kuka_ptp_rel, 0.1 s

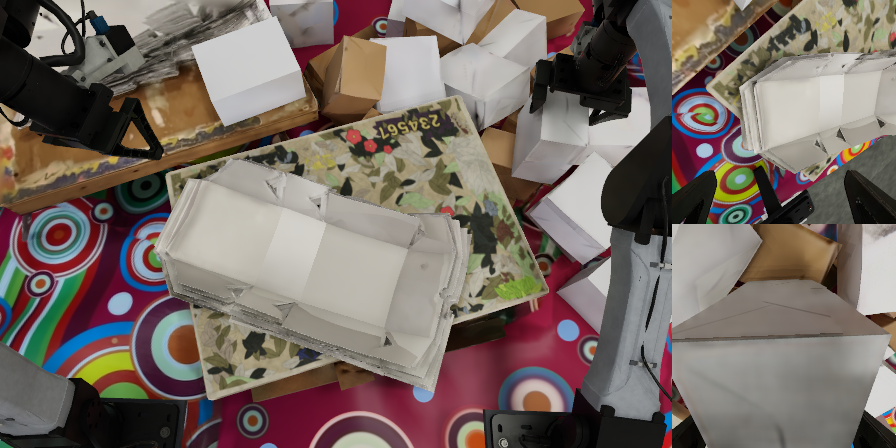R joints -5 152 147 -87 0 7, 492 -356 45, -3 0 -100, -22 -98 0, 92. L joints 4 106 100 -87 26 25, 334 261 188, -2 -43 -90, -33 -85 42, 92. Camera 51 -7 703, 34 2 -94, 3 -100 -1

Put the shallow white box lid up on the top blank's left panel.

R: PTP_REL {A1 -0.01, A2 0.15, A3 -0.57, A4 0.52, A5 0.01, A6 -0.02}
